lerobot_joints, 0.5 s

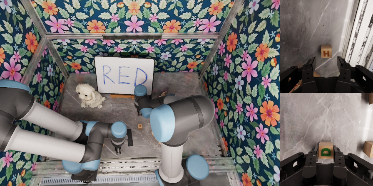R joints -158 -70 125 -145 -90 108, 389 -3 34, 1 1 -100, -100 -7 -1, 28. L joints -272 -118 155 -119 -92 -14, 119 124 79, -3 14 -99, -98 -22 0, 46. Camera -152 -16 1115, 55 1 -84, 5 -100 2
{"right_j1.pos": -158.2, "right_j2.pos": -69.9, "right_j3.pos": 124.7, "right_j4.pos": -145.2, "right_j5.pos": -89.9, "right_j6.pos": 108.0, "right_grip.pos": 33, "left_j1.pos": -272.1, "left_j2.pos": -118.4, "left_j3.pos": 155.2, "left_j4.pos": -119.1, "left_j5.pos": -91.9, "left_j6.pos": -14.4, "left_grip.pos": 54}

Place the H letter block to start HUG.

{"right_j1.pos": -158.1, "right_j2.pos": -69.4, "right_j3.pos": 124.7, "right_j4.pos": -145.2, "right_j5.pos": -89.8, "right_j6.pos": 108.1, "right_grip.pos": 54, "left_j1.pos": -272.1, "left_j2.pos": -118.4, "left_j3.pos": 155.2, "left_j4.pos": -119.1, "left_j5.pos": -91.9, "left_j6.pos": -14.4, "left_grip.pos": 54}
